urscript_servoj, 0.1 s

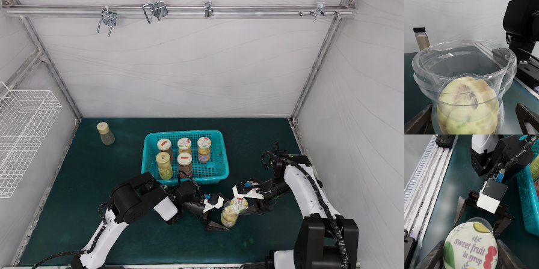R joints -5 79 58 -82 -47 -109, 185 -188 175, -10 74 -67, 99 15 1, 58. L joints -51 136 56 69 57 9, 189 -160 57, -31 -95 -9, -95 31 1, 92. Camera -127 -50 895, 65 -2 -76, -1 -100 1
servoj([-0.0794, 1.3765, 1.0098, -1.4391, -0.8219, -1.9042]) # right
rq_move(96) # right
servoj([-0.8982, 2.3654, 0.9734, 1.2069, 0.9862, 0.1497]) # left
rq_move(4) # left

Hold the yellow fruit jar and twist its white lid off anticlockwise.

servoj([-0.0777, 1.3526, 1.0051, -1.3650, -0.8503, -1.7064]) # right
rq_move(150) # right
servoj([-0.8806, 2.3117, 0.9339, 1.2305, 0.9635, 0.1259]) # left
